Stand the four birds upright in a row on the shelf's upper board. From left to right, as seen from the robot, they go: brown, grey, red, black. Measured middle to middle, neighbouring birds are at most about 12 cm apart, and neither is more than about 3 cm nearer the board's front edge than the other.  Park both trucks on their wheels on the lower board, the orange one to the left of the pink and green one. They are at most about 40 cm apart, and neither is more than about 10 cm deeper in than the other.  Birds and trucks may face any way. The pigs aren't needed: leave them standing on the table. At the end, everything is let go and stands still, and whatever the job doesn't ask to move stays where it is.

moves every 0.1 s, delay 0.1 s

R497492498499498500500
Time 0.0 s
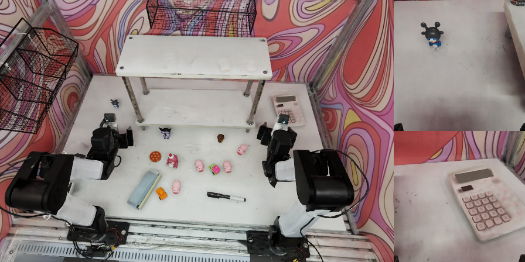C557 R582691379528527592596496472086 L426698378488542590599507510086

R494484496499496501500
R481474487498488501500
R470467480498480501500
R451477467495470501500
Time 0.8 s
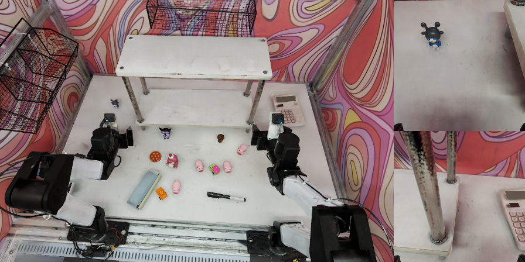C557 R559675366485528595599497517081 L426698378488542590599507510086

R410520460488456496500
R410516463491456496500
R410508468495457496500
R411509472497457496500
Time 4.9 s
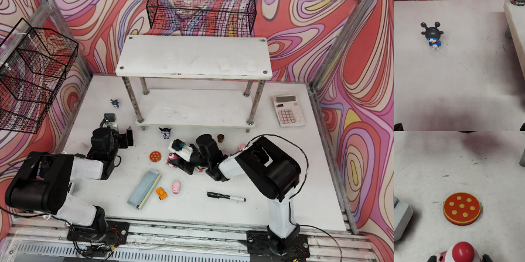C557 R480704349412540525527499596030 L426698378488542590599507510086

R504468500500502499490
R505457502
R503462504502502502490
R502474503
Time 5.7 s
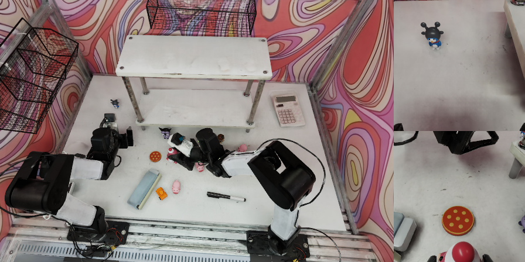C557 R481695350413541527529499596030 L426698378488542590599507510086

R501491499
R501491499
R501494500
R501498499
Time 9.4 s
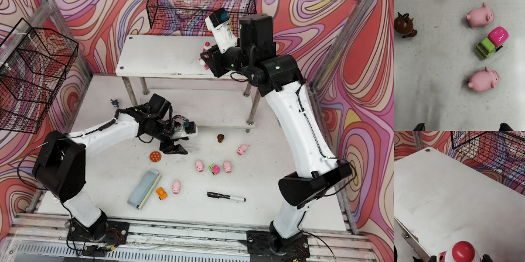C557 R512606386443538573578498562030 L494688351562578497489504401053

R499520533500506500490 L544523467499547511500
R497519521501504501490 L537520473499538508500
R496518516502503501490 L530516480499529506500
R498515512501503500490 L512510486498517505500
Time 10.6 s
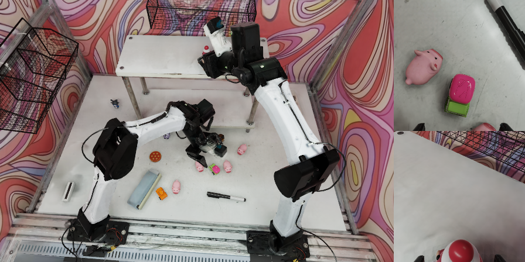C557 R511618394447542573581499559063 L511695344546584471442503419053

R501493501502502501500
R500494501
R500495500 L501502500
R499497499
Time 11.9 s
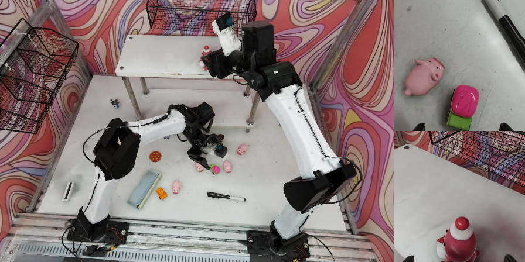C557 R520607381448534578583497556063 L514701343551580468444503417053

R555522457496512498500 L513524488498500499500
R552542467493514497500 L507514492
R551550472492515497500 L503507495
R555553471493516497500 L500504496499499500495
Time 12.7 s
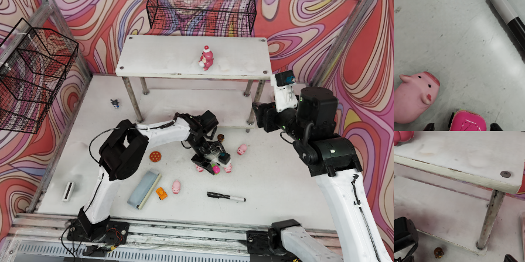C557 R556627350477540589596498526063 L517706340552579467444503418029

R554561472492513497500 L498501495498499501471
R546556478491511498500 L499485498499496501477
R540552483490510499500 L500469502499493501477
R521537491491503500500 L499465508499487500477
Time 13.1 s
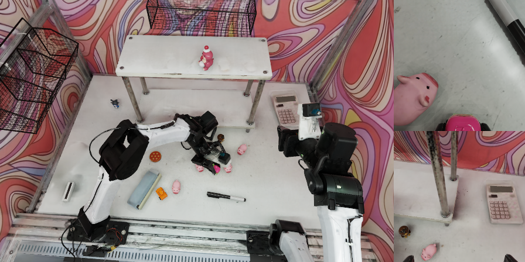C557 R574641340496542590600497505063 L517706340552578467446500416023

R507528497492499501500 L499461514501483498490
R496518500494495501500 L500465515503486497490
R495516500494495501500 L500475512504491497490
R496516500494496501500 L499484512504494498490
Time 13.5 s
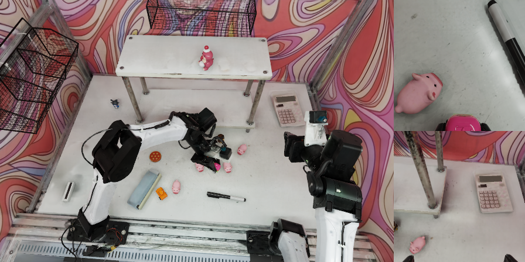C557 R576644340498544590600497504063 L518699340556577470456498410023

R497516500494497501500 L498489510504496499490
R498516500494498501500 L498488509504497499490
R499513500495499501500 L499487509505498498490
R500507500 L499488508505498498490
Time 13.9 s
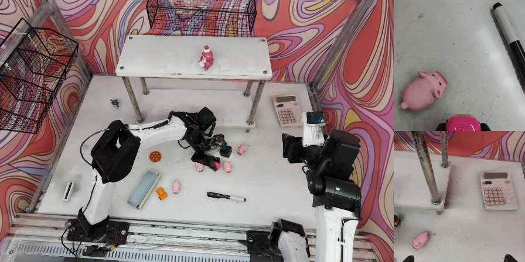C557 R576647340495548588600498507063 L517699340556578472458497409023

L500489506504499498490
L500494503
hold
L500502500
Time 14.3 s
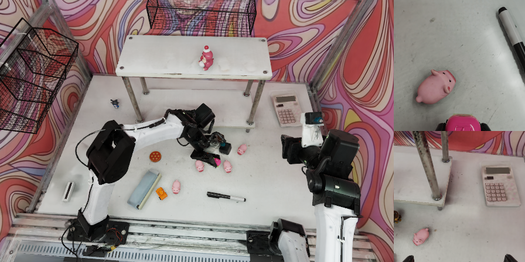C557 R576648340495549587600498507063 L517696342558577475459502409023

L500502500
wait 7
L503491512500488498490
L506480525500475495490
L505474536500463493490
L504467543501456491490
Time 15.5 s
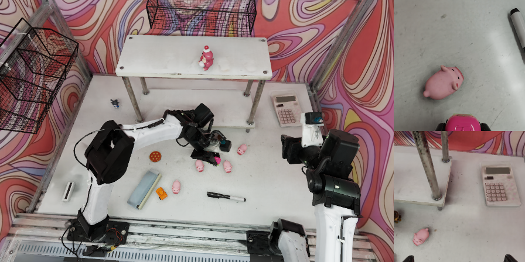C557 R576648340495549587600498507063 L517696345562577484474500403023

L504466548502451490490
L503470550502448490490
L501476551502446491490
L499479552503445491490
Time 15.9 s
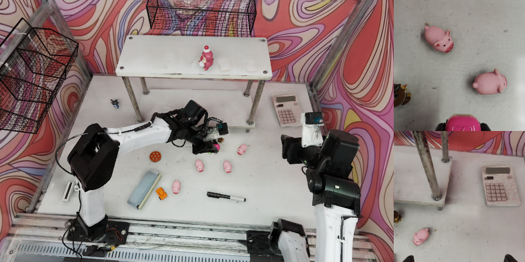C557 R576648340495549587600498507063 L518690355565574515521501402023

L498478551505446492490
L498476548506446492490
L497476546507447493490
L495475547508448494490
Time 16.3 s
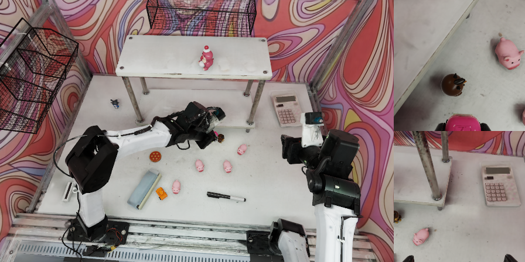C557 R576648340495549587600498507063 L519688365551573546565502424023

L496477550509448496490
L494487549506448499490
L493498543503453502490
L491503537501458503490
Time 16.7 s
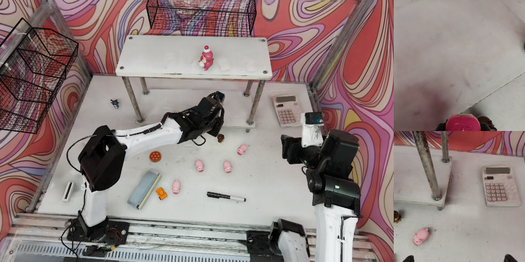C557 R576648340495549587600498507063 L524681380527567569592502461023

L493505532500466503490
L496507529500471503490
L501512525501479502490
L504519521501484502490
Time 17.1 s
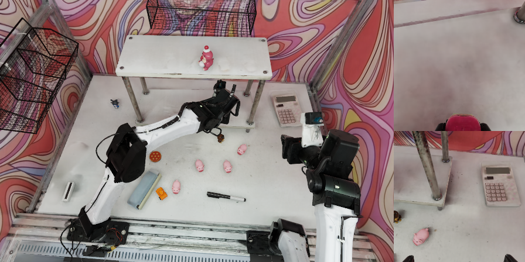C557 R576648340495549587600498507063 L529680391509567574599501487023

L503526514501490503490
L504528510502493502490
L501524506502495503490
L501517504502496502490
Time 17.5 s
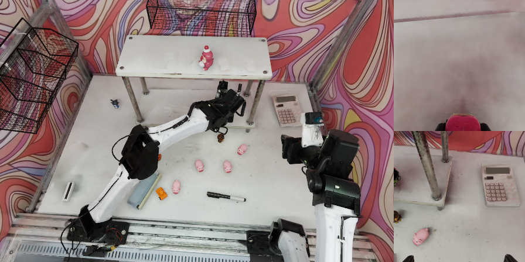C557 R576648340495549587600498507063 L530687394503568573600503493023

L501511504503497501490
L501507504503497501490
L501506504503497501514
L500506503503497501505
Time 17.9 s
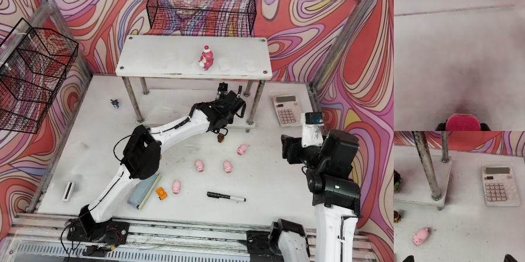C557 R576648340495549587600498507063 L530689394503568573600503494024

L500507503503497501533
L500507503503497501525
L500508502502498502515
L500508501
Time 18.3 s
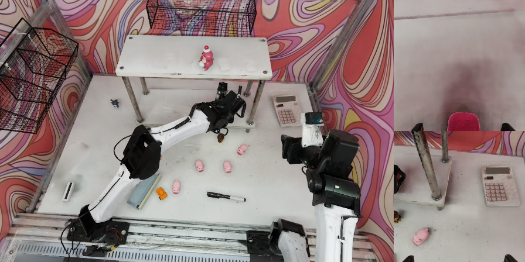C557 R576648340495549587600498507063 L530689395502567574600503496056

L500506500
hold
L500497500
L501496499
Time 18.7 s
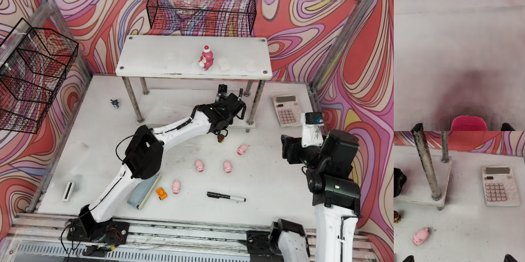C557 R576648340495549587600498507063 L530691396499567574600505497056

L501497499
L501497499
L501497499
L501497499
L501497499
L501497499
L500497500
L500497500
L500497500
L499484491502499498500
L499470482503499496500
L500464471505499495500
L503456466508500493500
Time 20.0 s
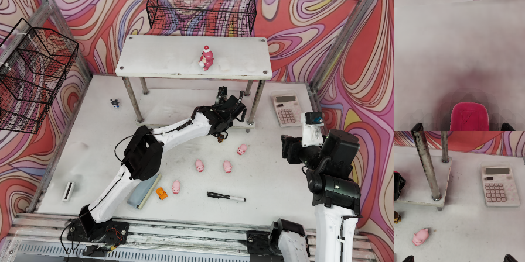C557 R576648340495549587600498507063 L529690391499567574600505496056

L504467466511501493500
L504483469512502494500
L502501473511502495500
L502509476511503496500
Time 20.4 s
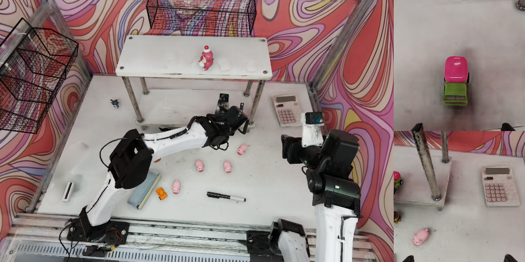C557 R576648340495549587600498507063 L530687377505562579600502492056

L502509478512503496505
L504504479513504495505
L505500480513504494505
L505500481512504494500
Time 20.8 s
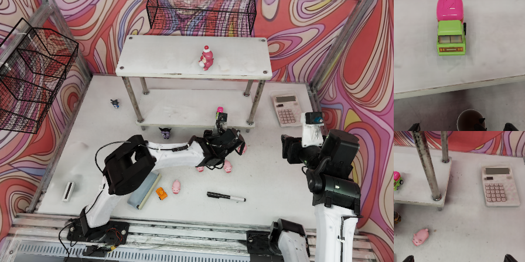C557 R576648340495549587600498507063 L528698368508556582599504487061

L502500484510503496509
L500501486507503498508
L500495493506502498500
L500489499504500497500
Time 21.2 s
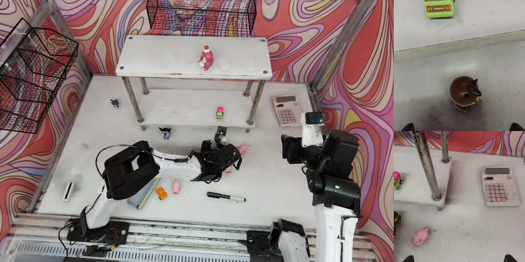C557 R576648340495549587600498507063 L528704361512552584598505483070

L500485503504500497500
L500485503503500498500
L499487502503500498500
L499488501
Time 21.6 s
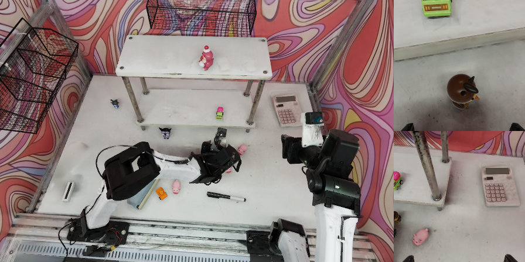C557 R576647340495549587600498507063 L528702361513551585598503483070

L499491501
L499495501
hold
L499502500
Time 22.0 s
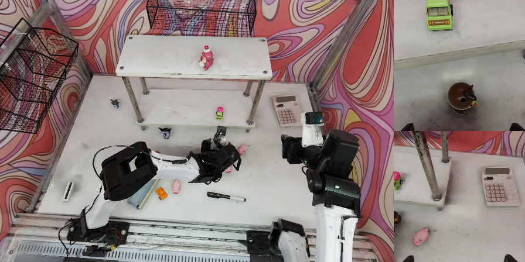C557 R576647340495549587600498507063 L528700362514549586599502483070

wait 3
L504508511
L509515522500501500500
L510522530
L510531535
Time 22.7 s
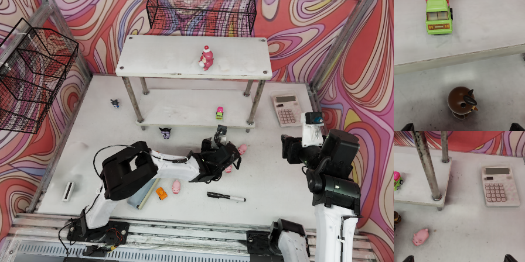C557 R576647340495549587600498507063 L530700366514547587599502484070

L507533527
L507527519497501501500
L509517511
L509512507
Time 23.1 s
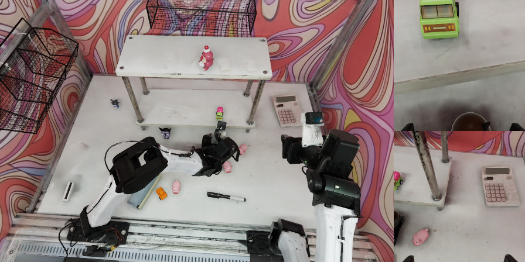C557 R576647340495549587600498507063 L530706372512548587599503485070

L506513505498502500479
L504516503498502501479
L503517504498501501469
L503517504498501501480
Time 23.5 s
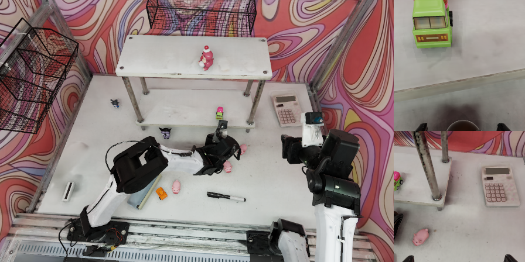C557 R576647340495549587600498507063 L531705373513547587599502484040

L502515503498501501460
L502508502498501500470
L500504501498501501472
L499502500499500501472
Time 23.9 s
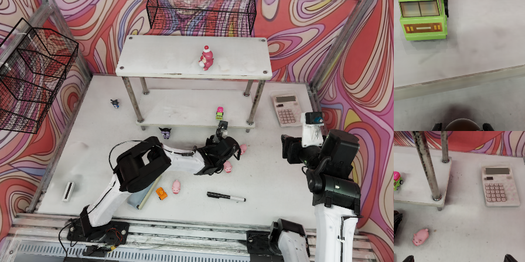C557 R576647340495549587600498507063 L532708374514548586599502483028

L497491495499500501472
L496480491
L493471488
L491461484
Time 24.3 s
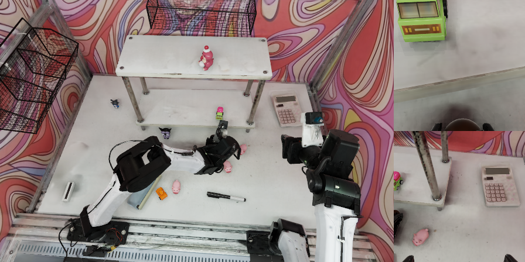C557 R576647340495549587600498507063 L531708373513550586599503483028

L492463487
L495469489
L496481491
L496489492
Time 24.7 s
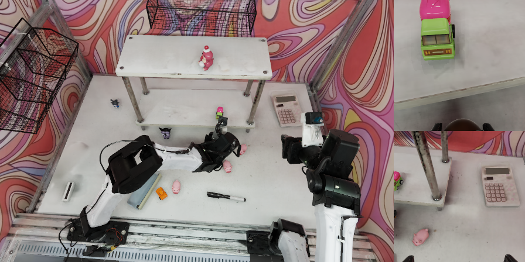C557 R576647340495549587600498507063 L530701372513550586598503483028

L496488492
L497487493
L497486494
L499486498
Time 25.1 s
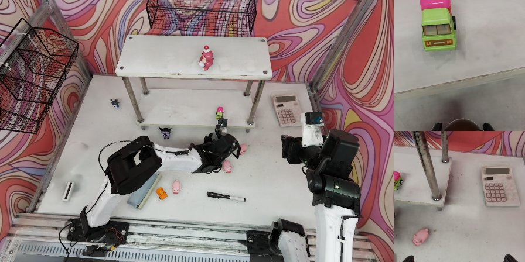C557 R576647340495549587600498507063 L529700370513551585598504482028

L498490500
L498497501
L498502501
L499502501
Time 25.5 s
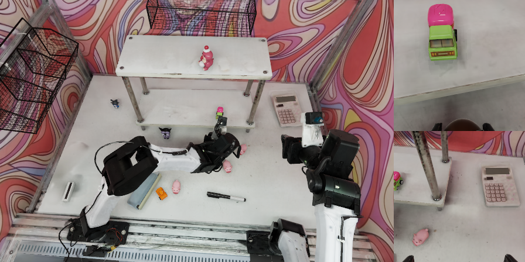C557 R576647340495549587600498507063 L529697370513549586599502484028

L499503500
L500502500
L500502500
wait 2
R498501502501504499500 L489478494499500501490
R496502504502507499500 L478454487
R486506508503508500500 L465431483498499501490
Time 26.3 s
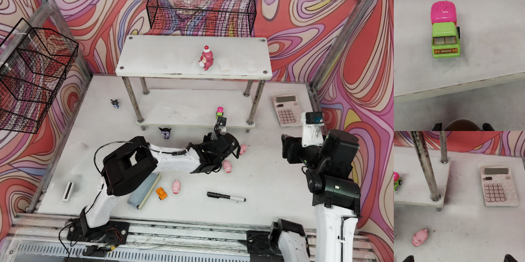C557 R575647340496548588600497506063 L526695369512551585599505484028

R481514510502510501500 L461417483498500500490
R474521512501510502507 L457423486497500502490
R471523513501511502507 L453439489495501506490
R466523515503512503508 L452449494493502508490
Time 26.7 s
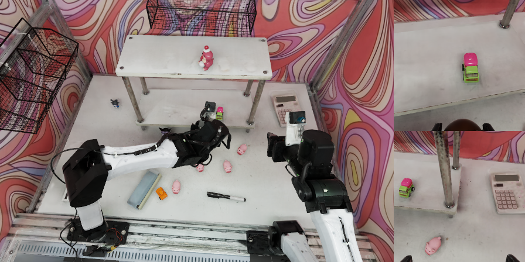C557 R563649343495545589600498507069 L514665364513548587599500485028

R462524517503513504505 L455447497492503508490
R451528519504513504500 L458440499493505506490
R443529521505513504500 L459436500494506505490
R435534520505512503500 L459438503494507505490
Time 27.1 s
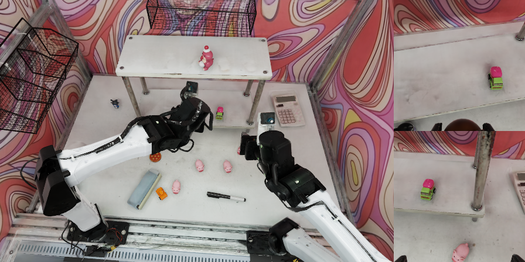C557 R542657348495545589600500506074 L500645366511552585599503486028

R433535520505511503500 L460441506494508505490
R432535519505511503500 L460443514495509504490
R431527519507510505500 L460444520496510503490
R429524520508509505500 L463452533499510502490
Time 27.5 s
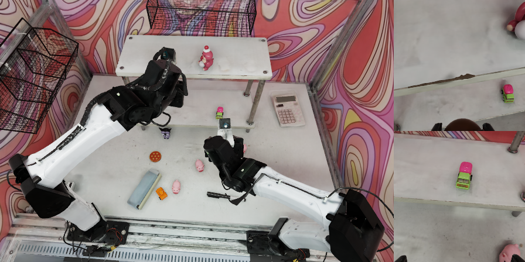C557 R517674354500547588600496502074 L484621373513551585599501484028

R430528519507508504500 L469465544500510501490
R432535517506508502500 L481492550499510502490
R433539516505508501500 L491506551500509502490
R435542514504507499500 L502518539500508501490
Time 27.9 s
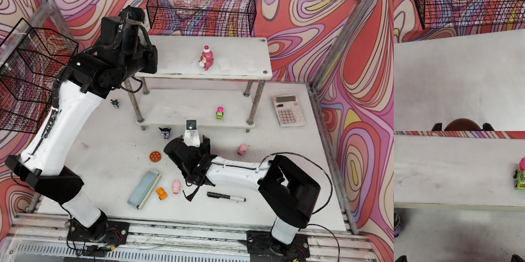C557 R492685362502543590600498499074 L471611388513549586599501485028

R438544513503507498500 L509518531502507500490
R449540510503505497500 L511516520503506499490
R460538507502504496500 L510516515502505499490
R483528501501504494500 L507510510502504498490
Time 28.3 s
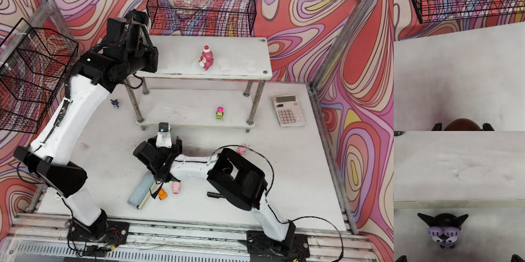C557 R469696368503540591600503496074 L472620394514552584598503482028

R498519499500503494500 L505502507503503498490
R508513496499503493500 L504500504502503498490
R509511496499503493500 L503501503501503499490
R509511496500503493500 L503501503501503499514
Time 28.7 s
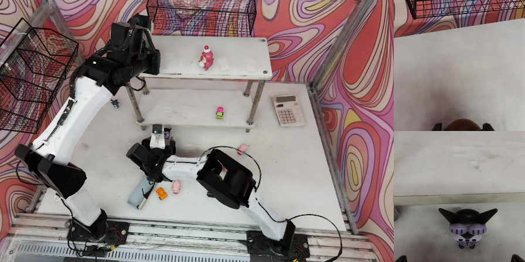C557 R467698369503540591600503495074 L472621395515550585598502482028

R508511496500502493500 L503501502501503499505
R507512496499502494500 L503501502500503500531
R505512496499501495500 L503498502501503499523
R503510497499500496500 L502495502502502499515
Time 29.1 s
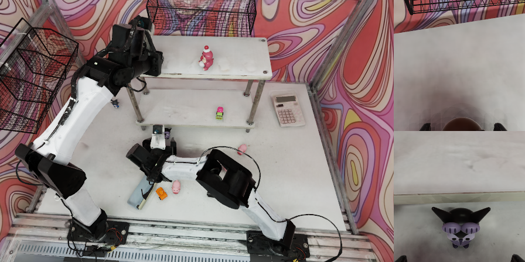C557 R468699368507540591600499493074 L472622395515551584598502481059

R501505498 L502495502
R501500500 L502495502
R501500500 L501496501
L501498501
